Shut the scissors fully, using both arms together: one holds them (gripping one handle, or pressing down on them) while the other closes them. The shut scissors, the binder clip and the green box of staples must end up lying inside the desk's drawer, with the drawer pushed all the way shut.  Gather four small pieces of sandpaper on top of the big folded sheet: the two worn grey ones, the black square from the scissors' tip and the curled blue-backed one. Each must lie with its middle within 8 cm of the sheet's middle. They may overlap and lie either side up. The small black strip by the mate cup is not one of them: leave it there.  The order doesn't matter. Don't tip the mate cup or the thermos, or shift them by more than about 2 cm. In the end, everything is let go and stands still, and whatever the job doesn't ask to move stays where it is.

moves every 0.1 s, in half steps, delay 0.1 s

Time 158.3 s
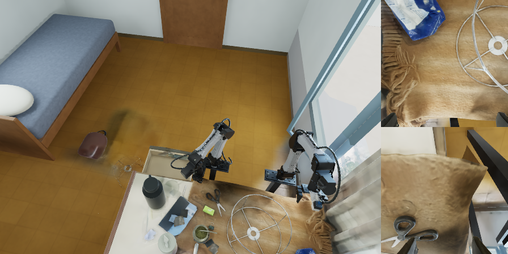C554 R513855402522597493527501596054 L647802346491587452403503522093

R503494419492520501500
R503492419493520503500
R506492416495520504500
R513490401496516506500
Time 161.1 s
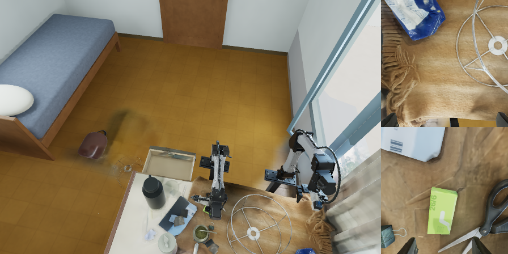C554 R523855358485598510533496594054 L647802346491587452403503522093

R495500493
R496500495
hold
hold
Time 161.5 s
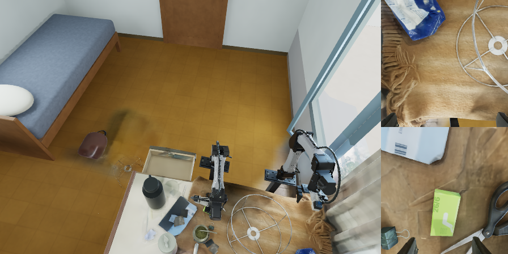C554 R522855357484598509533497594054 L647802346491587452403503522093

hold
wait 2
R501524502
R503544503
R504558505
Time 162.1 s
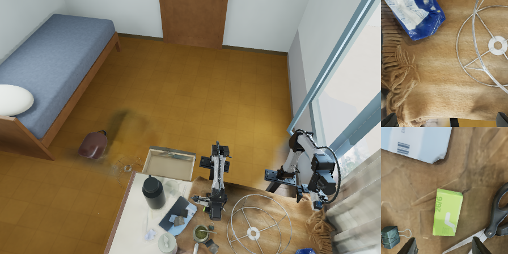C554 R522856357484598508533498594054 L647802346491587452403503522093

R503550507
R501542504
R503534501
R501536504
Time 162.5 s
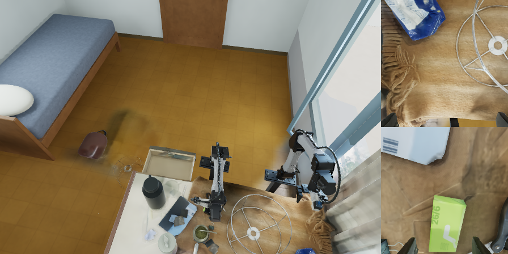C554 R522863357484598508533497594054 L647802346491587452403503522093

R502534506
R502532506
R503530507
R503528507
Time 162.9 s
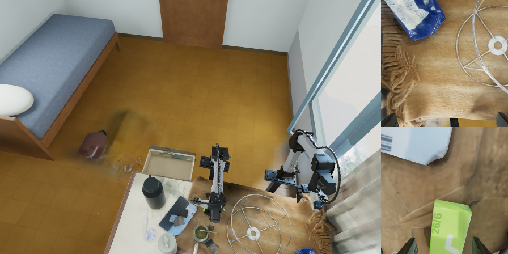C554 R522866357484598508533498594054 L647802346491587452403503522093

R502530510
R504524509
R502518510
R502514510
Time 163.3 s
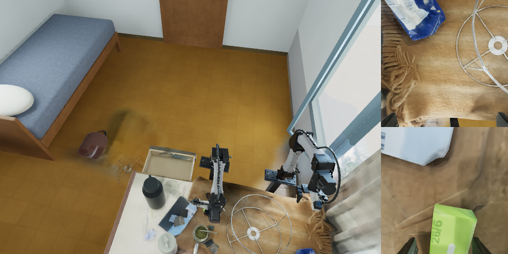C554 R522869356484598508533498594054 L647802346491587452403503522093

R502512512
R503512514
R503512514506502500500
R502508512
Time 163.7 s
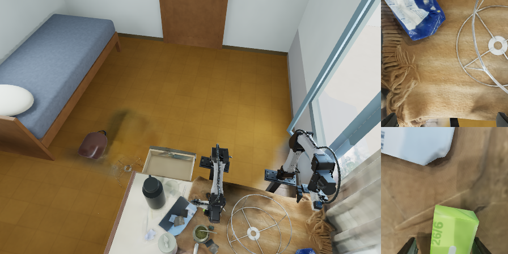C554 R522870357484598508533498594054 L647802346491587452403503522093

R503504507
R502502506
R502500506
R502500506
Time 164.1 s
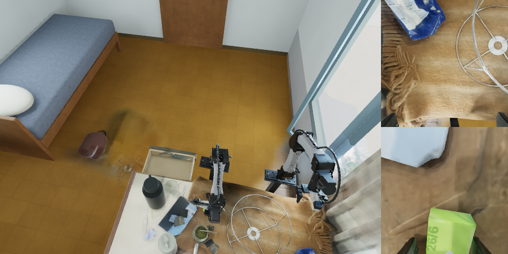C554 R522870357484598509534497594054 L647802346491587452403503522093

R501498504
hold
hold
hold
hold
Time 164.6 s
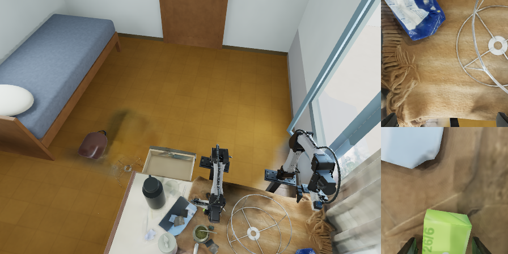C554 R522870358484598510534496594054 L647802346491587452403503522093

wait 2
R501500497498500501495
R499500498498500501495
R499500498498500501492
R499500498498500501492
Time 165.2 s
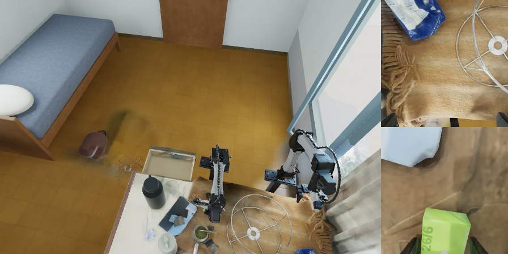C554 R523870358484598510534496594047 L647802346491587452403503522093

R499498498498500501492
R499500498498500501492
R499500498498500501492
R499500498499500498492
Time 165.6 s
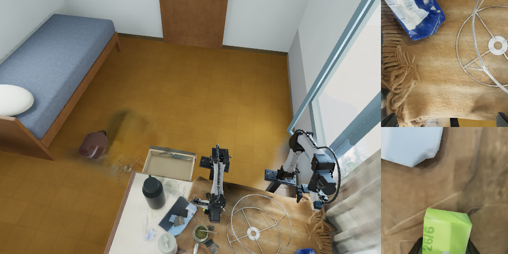C554 R523870358484598510534496594036 L647802346491587452403503522093

R500498500499500498492
R500498500499500498492
R500500500499500498495
R500500500499500498495
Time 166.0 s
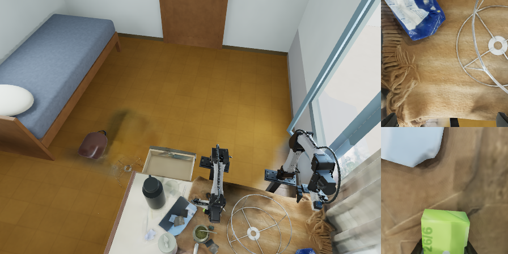C554 R523870358484598510534496594034 L647802346491587452403503522093

R500498500499500498506
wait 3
R502464499
R502428499
R488420524498498501500
R472422545493498503500
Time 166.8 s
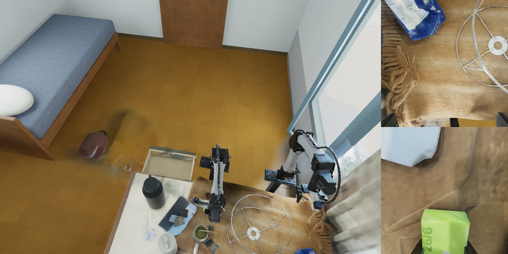C554 R523866358484598510534496594034 L647802346491587452403503522093

R461438571495498504500
R464462568
R463476564501496504500
R461480565498492507500
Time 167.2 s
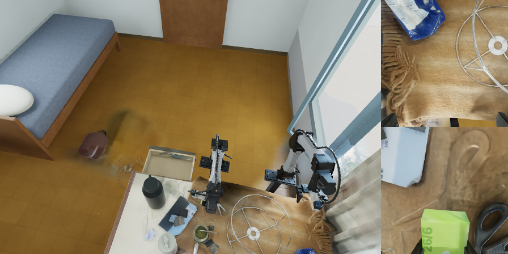C554 R518858368484598507534499594034 L647802346491587452403503522093

R454478576497492508500
R458476553493492509500
R456480547492490512500
R454490552492486514500
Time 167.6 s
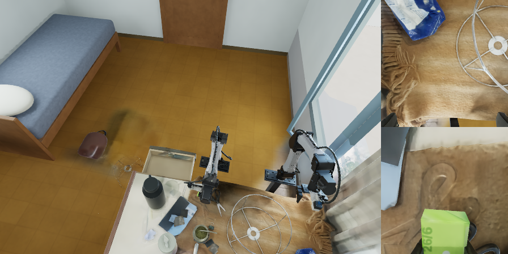C554 R512856379483598505533501595034 L647802346491587452403503522093

R449494567494486513500
R453488550494488513500
R454488546493486516500
R451492551493484516500
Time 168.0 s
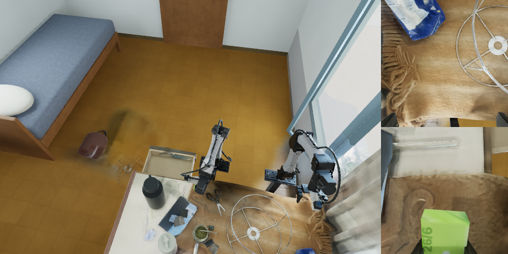C554 R507856390480598502529504595034 L647802346491587452403503522093

R448496565493482516500
R455492550495484515500
R455492545496482517500
R454496546496480517500
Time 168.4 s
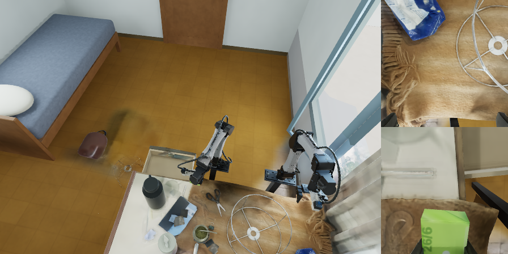C554 R502856402476597499525507597034 L647802346491587452403503522093

R447500562494482517500
R455496545493484516500
R454500537495482521500
R450506537497480525500
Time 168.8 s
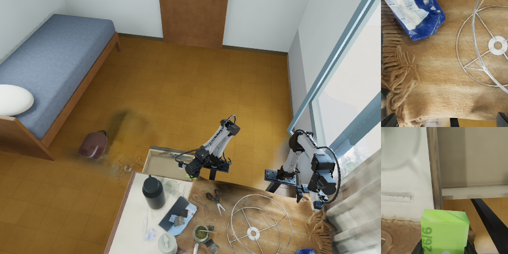C554 R496857413470595497522509597034 L647802346491587452403503522093

R444512550497484531500
R448504537498486529500
R444510528498484522500
R435518525500486517500
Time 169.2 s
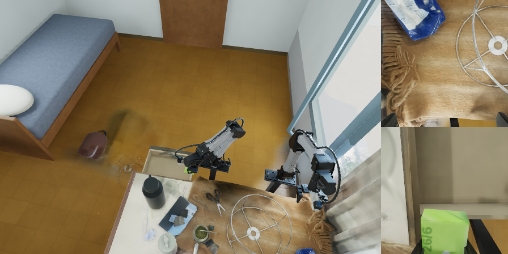C554 R491862423463593498519510598034 L647802346491587452403503522093

R430530536502490512500
R440522521502488510500
R437528514502488499500
R433536511504490488500
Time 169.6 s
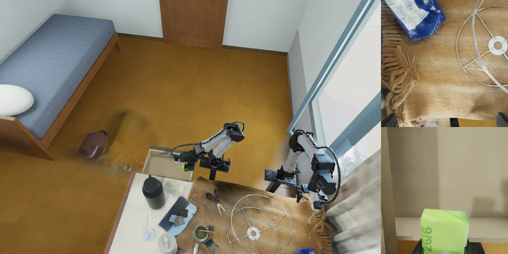C554 R486869430465594501519506598034 L647802346491587452403503522093

R438530507503492486500
R434534502502494489500
R432536501500496494500
R437544503501498491500
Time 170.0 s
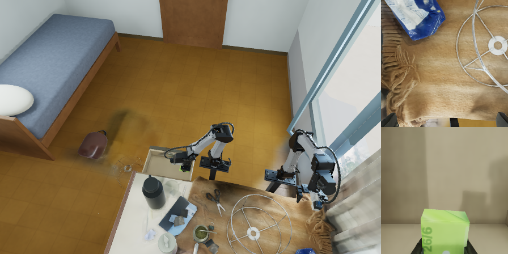C554 R482878433481598504518499598034 L647802346491587452403503522093

R449556501
R455554496499498503500
R461546494498498507500
R466544496497498510500
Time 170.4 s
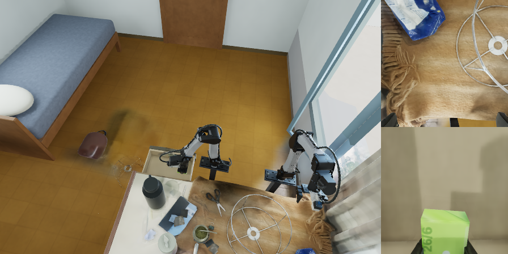C554 R479888433489599506517496598034 L647802346491587452403503522093

R471538496497498510500
R475536497497500510500
R479530495497500508500
R479524495497500508500
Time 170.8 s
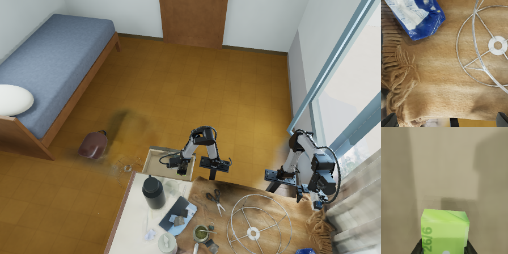C554 R478894433488599506517497599034 L647802346491587452403503522093

R480522497498500507500
R481522496498500505500
R486522497
R489522498
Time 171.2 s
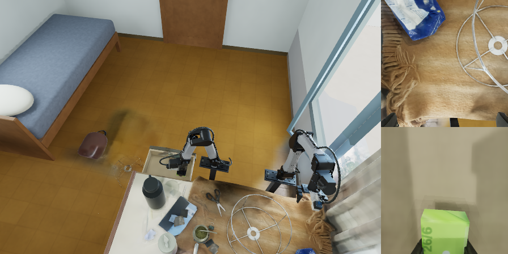C554 R477897433487599505517497599034 L647802346491587452403503522093

R489518498
R489512498
R489506498
R489504498
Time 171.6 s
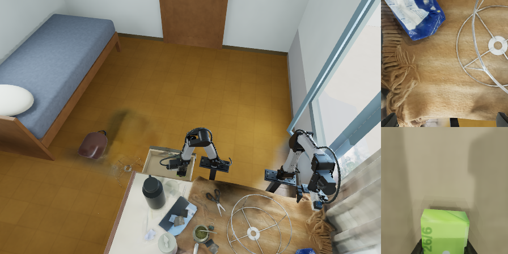C554 R477899433486599505517497599034 L647802346491587452403503522093

R491506499
R491506499
R493504498
R495502498
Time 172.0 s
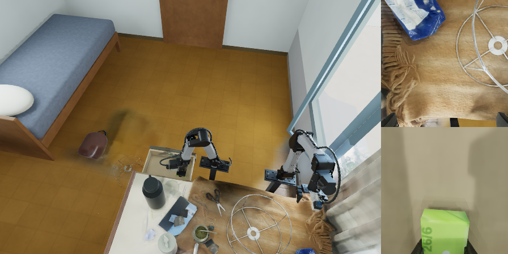C554 R476899433485599505517497599034 L647802346491587452403503522093

R495500498
R495500498
hold
hold
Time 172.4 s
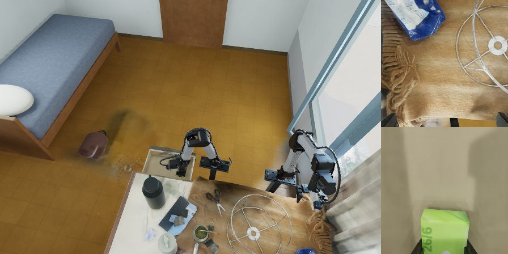C554 R476900433485599505517498599034 L647802346491587452403503522093

R497498499
R497498499
R497498499501500502516
R496498500501500502516
R497498499501500502511
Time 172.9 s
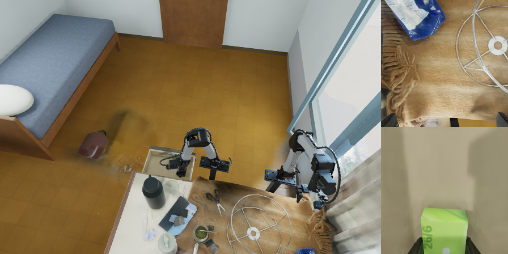C554 R476900433485599505517498599049 L647802346491587452403503522093

hold
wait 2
R500452500
R500404500
R513378499494486507500
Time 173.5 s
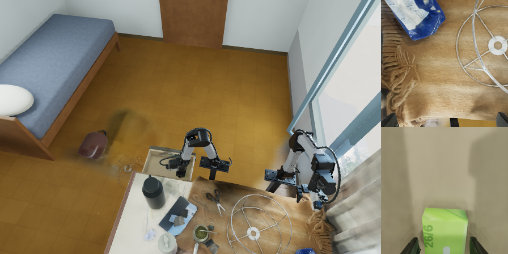C554 R475895433484599505517498599049 L647802346491587452403503522093

R530380501489472511500
R565410496489458504500
R584434489489452500500
R585448471487446501500
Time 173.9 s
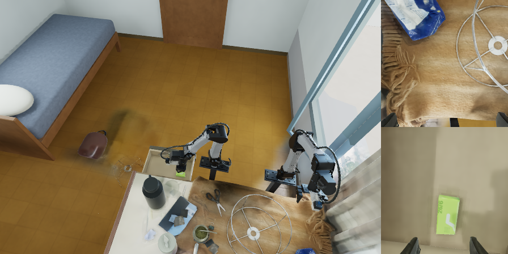C554 R477875433471596496503505600049 L647802346491587452403503522093

R577450461484446504500
R571456451483446507500
R567460442483446507500
R566466433484446508500
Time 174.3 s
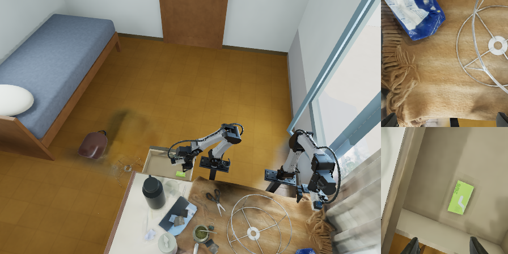C554 R485865428465592482478511597049 L647802346491587452403503522093

R568468426482446509500
R568470422482448509500
R566472421481450512500
R551484444487464505500
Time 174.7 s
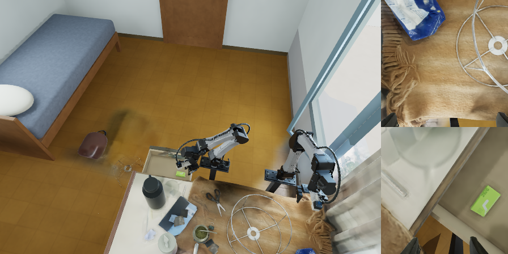C554 R493858417464586465452515586049 L647802346491587452403503522093

R549488444487466505500
R550486440488466507500
R545488444488470507500
R544484442485472510500
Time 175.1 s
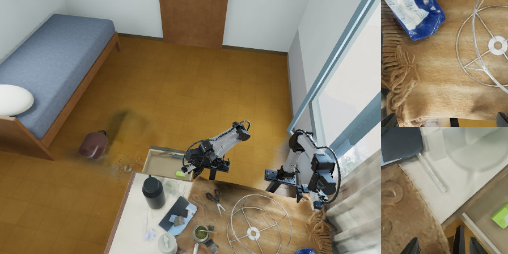C554 R500855408467582453435516574049 L647802346491587452403503522093

R543486438485474510500
R540488437487474510500
R535486435485478512500
R529482431484480515500
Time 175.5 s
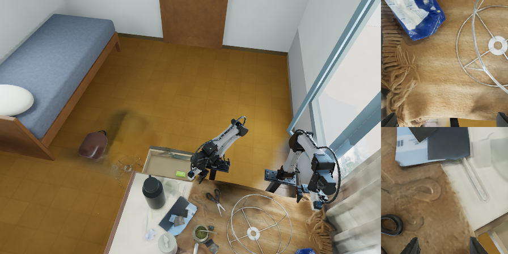C554 R508852399472577443423517561049 L647802346491587452403503522093

R527482432485480517500
R526478430483482517500
R523472427481482518500
R524474429483482517500
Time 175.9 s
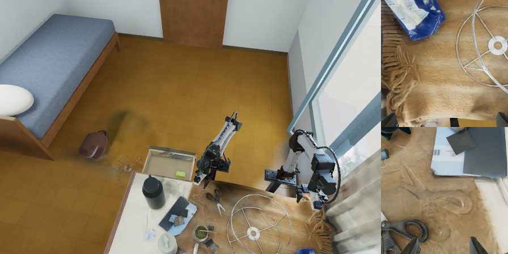C554 R515850389478572434412515546049 L647802346491587452403503522093

R521468427481482518500
R522458425479480519500
R522452425479480519500
R523438420476478520500
